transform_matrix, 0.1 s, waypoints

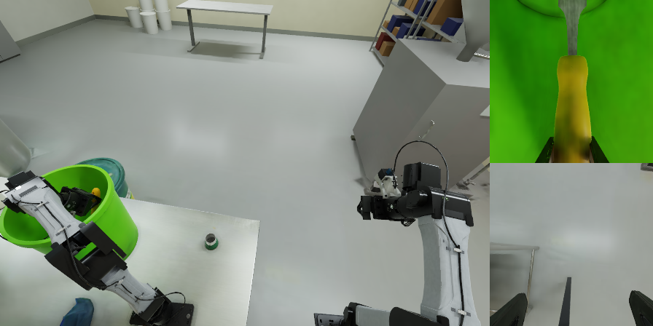R 275 -351 313, 48 -1 -88, 2 -100 2, 92. L 281 589 244, 62 -7 -78, 26 96 11, 27. Camera -105 51 884, 69 3 -72, 7 -100 3
right matrix: 0.879 0.017 0.476 0.275 0.023 -1.000 -0.006 -0.351 0.476 0.016 -0.880 0.313; gripper: 0.092
left matrix: -0.740 0.259 0.621 0.281 0.274 0.959 -0.075 0.589 -0.615 0.115 -0.781 0.244; gripper: 0.027

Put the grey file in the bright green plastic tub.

right matrix: 0.879 0.017 0.476 0.275 0.023 -1.000 -0.006 -0.351 0.476 0.016 -0.879 0.313
left matrix: -0.751 0.263 0.606 0.281 0.263 0.961 -0.090 0.584 -0.606 0.092 -0.790 0.235; gripper: 0.000
